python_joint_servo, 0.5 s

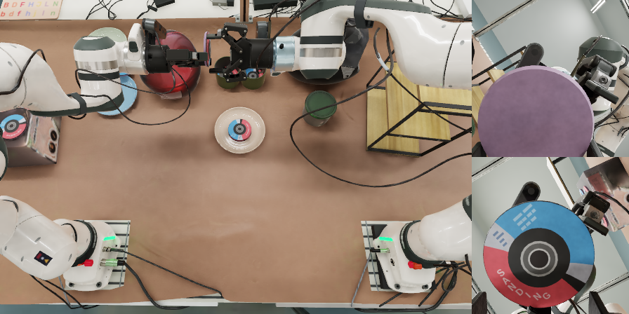R joints 1 24 48 -106 108 135 -20, 462 108 419, 0 100 0, -49 0 -87, 89. L joints -30 5 12 -129 -102 101 76, 473 105 385, -2 -100 0, -50 1 87, 87. Camera -37 23 1038, 32 1 -95, 0 -100 -2
right.servo_j([0.013, 0.426, 0.831, -1.852, 1.878, 2.362, -0.344])
right.gripper.move(0.089)
left.servo_j([-0.528, 0.092, 0.218, -2.260, -1.787, 1.768, 1.323])
left.gripper.move(0.087)

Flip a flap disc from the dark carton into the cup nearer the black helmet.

right.servo_j([0.050, 0.487, 0.814, -1.793, 1.859, 2.396, -0.345])
left.servo_j([-0.528, 0.091, 0.218, -2.263, -1.787, 1.768, 1.323])
left.gripper.move(0.071)
